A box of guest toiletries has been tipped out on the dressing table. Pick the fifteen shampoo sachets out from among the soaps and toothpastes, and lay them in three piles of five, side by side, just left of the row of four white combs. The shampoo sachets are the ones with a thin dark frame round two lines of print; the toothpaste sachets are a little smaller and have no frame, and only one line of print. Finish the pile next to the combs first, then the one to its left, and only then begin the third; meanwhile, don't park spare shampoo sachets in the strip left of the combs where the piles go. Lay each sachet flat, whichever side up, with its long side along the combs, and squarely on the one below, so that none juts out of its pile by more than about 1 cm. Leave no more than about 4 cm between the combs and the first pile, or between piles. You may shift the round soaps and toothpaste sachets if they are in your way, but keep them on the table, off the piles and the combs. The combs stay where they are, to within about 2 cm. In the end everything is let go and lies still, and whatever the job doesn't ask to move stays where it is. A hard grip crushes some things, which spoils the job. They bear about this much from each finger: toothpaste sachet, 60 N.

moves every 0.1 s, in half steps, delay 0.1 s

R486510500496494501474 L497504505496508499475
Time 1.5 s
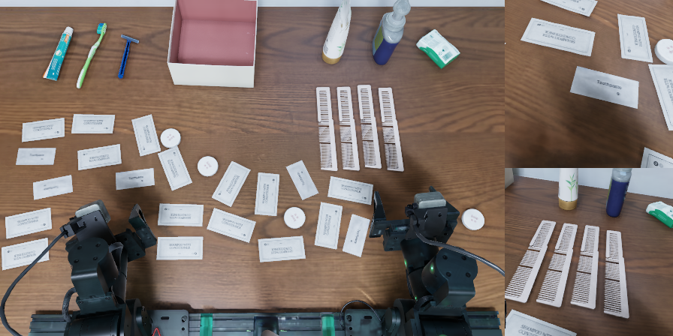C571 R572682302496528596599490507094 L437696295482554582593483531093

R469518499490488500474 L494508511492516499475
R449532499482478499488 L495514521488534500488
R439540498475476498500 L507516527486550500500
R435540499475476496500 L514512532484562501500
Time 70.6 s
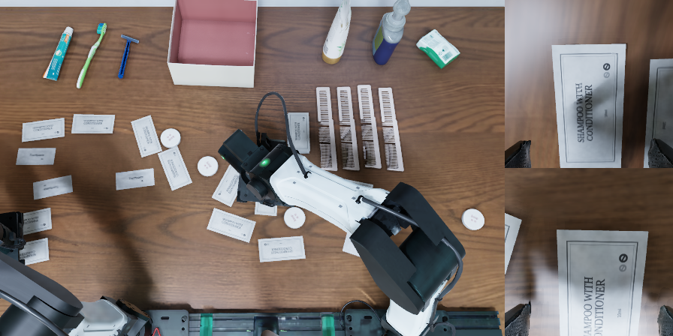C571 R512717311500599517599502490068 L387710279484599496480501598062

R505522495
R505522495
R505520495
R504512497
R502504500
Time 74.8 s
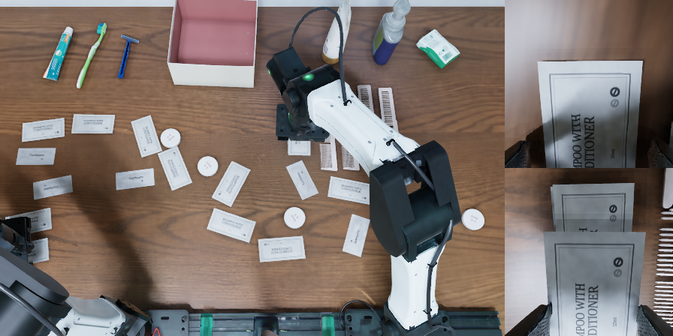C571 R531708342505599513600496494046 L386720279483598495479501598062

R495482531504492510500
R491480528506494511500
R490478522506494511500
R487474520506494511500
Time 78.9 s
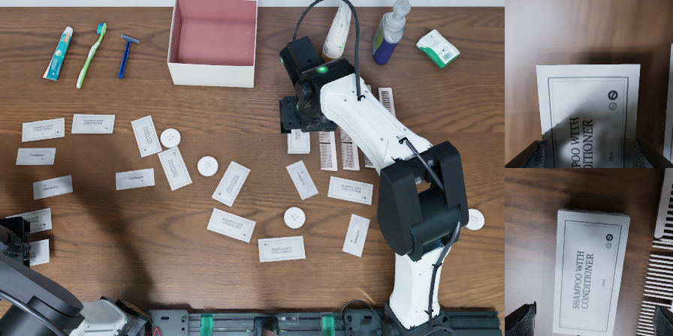C571 R533705343498599515599500510063 L390710278488599495486503599046

R533482454500446500500 L539438552506534511500
R529482456502444502500 L546448557508534511500
R529478458505442503500 L554458558508532511500
R529476458507442505500 L562464552508530511500
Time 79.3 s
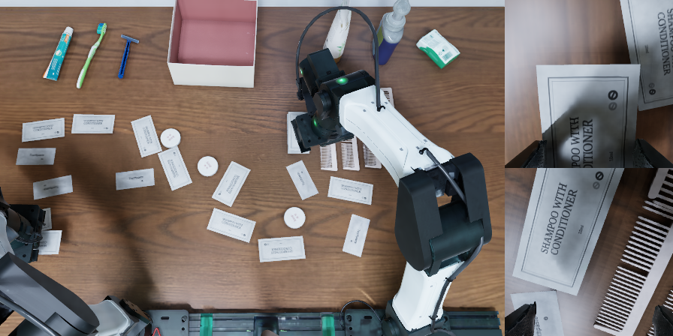C571 R540706335496599510594501535063 L399706285487599498506503600046

R527474459507440505500 L567472547508528509500
R527474459507440505500 L570476543505526507500
R525478459507440505500 L570478543505524507500
R527480459509440505500 L570478541507524507500
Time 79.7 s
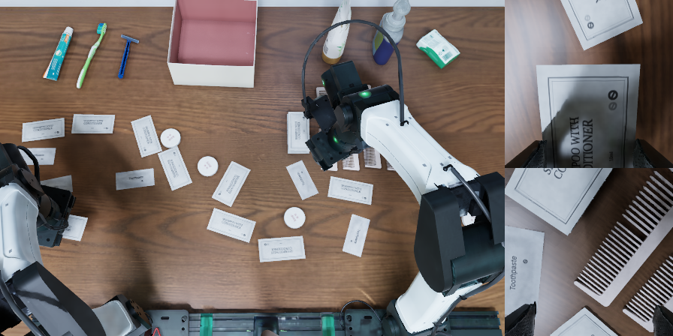C571 R546705327492599507581502559063 L412705293487599500525503597046

R527484459509440505500 L568476541508524509500
R525488459507440505500 L568476541508524509500
R526496461507440505500 L568476541507522507500
R524500461507440507500 L566476541507522507500
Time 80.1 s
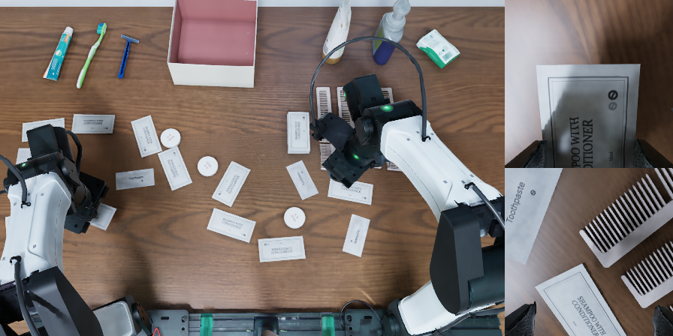C571 R552706320489599504562504578063 L425705299487599503541502591046

R522508464507440507500 L565476546507522507500
R519514466507440507500 L564476552509522507500
R512518474507444505500 L564474556509522507500
R509520480507450505500 L565472560512524508500
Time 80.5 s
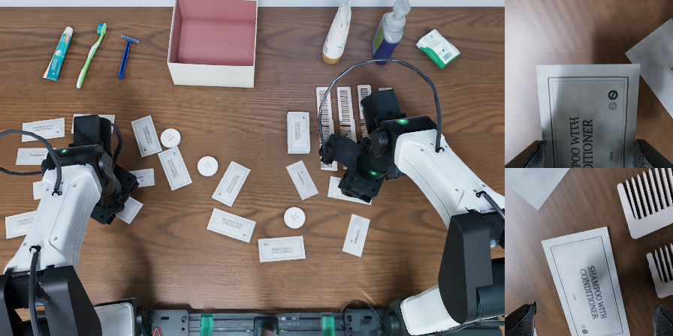C571 R556711313486599500539505592063 L438706304488599504555503584046

R502512489507460505500 L565470562511524506500
R501510492507470505500 L565470562511524506500
R495504497505480505500 L568470564513524506500
R495498497503488504500 L569472561513526506500
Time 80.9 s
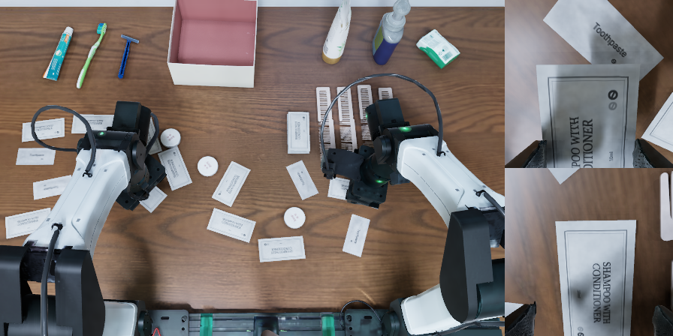C571 R557713312485599500523504597063 L450706311489599506568503574046

R496494501503494504500 L569472561513526504500
R496494501 L572472563511526504500
R496494501 L574470563511526504500
R496494501 L576470562513528504500
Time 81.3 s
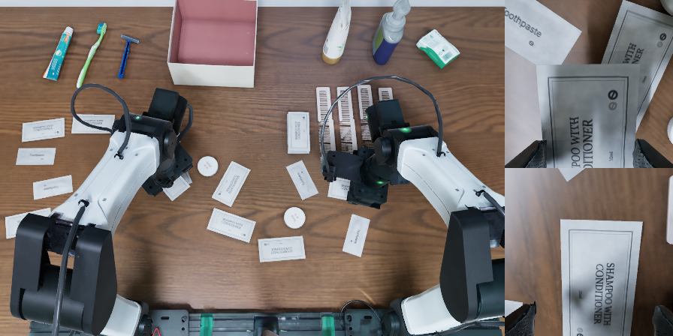C571 R557713312485599500520503598063 L462706318490599508578502563046

R496514501 L575470560513530504500
R498532500 L575472560511532502500
R499538496 L575472558511532502500
R500538490 L577472558511532502500
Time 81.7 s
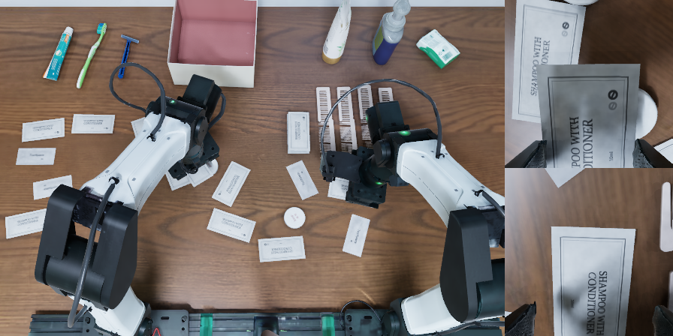C571 R557716313484599503520501598063 L474706326492599510586502551046

R501526492 L581470557511534502500
R499516494 L583470557510534500500
R499510496 L583470557510534500500
R499510496 L584472555510534500500
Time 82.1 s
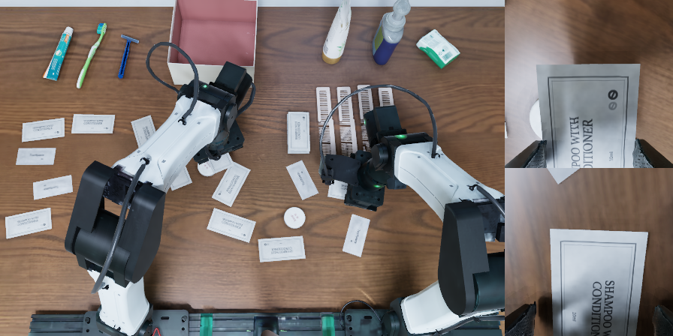C571 R557718313484599502520501598063 L486706333493599512593502536046

R499510496 L586474554510536498500
R499510494 L586476552510536498500
R499508496 L586482552508536499500
R500504498 L586488550508536499500
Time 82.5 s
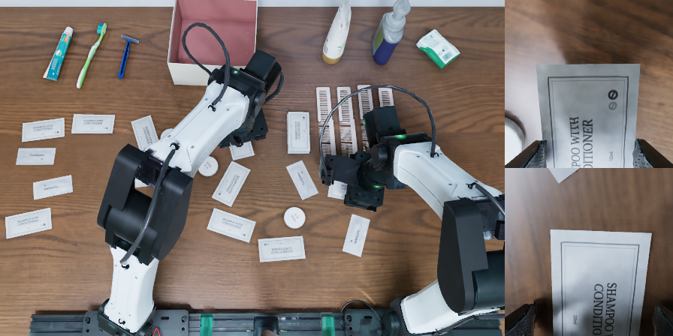C571 R557719312484599501520502598063 L499707340495599513598502521046

L576498544508534497500
L567502535508530497500
L549500526508524497500
L538494520508520497500
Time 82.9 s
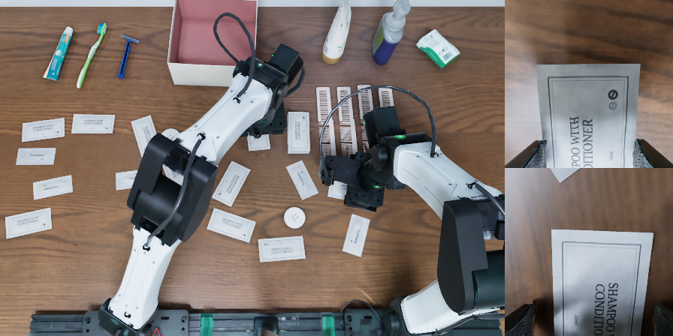C571 R557719312484599501520502598063 L507713345496599513600503507046

L527484514508514497500
L525474516510510496500
L525470516511508496500
L525470516511506496500
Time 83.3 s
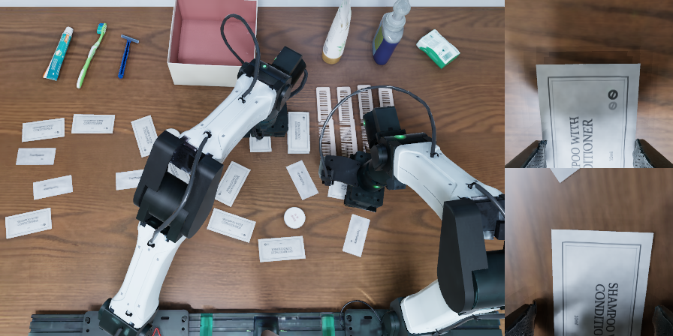C571 R557719312484599501520502598063 L508714345496599512600503504046

L523472514511506496500
L523470514511506496500
L518486511510504496500
L510502510506502497500
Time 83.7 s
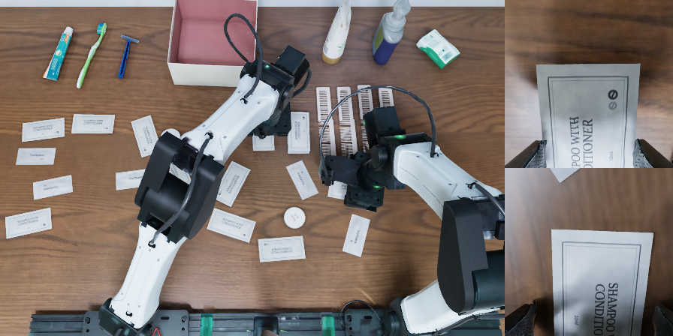C571 R557719312484599501520502598063 L511713346498599515600502501046

L503514506
L496520499
L493526495
L490532490
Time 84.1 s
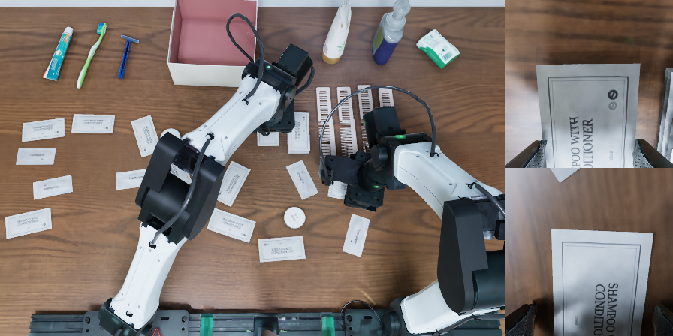C571 R557719312484599501520502598063 L512713348501598518600499501046

L487538486495500505500
L487540486495500505500
L487538486495500505500
L487530486493500505500
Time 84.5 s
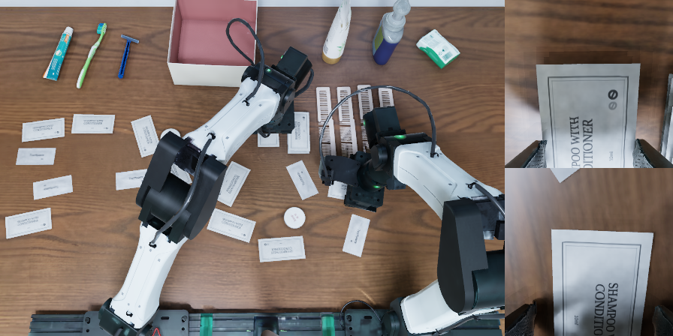C571 R557719312484599501520502598063 L512716349501598519600499501046

L487524486493500505500
L487520486495500505500
L488518488495500505500
L488518488495500505500
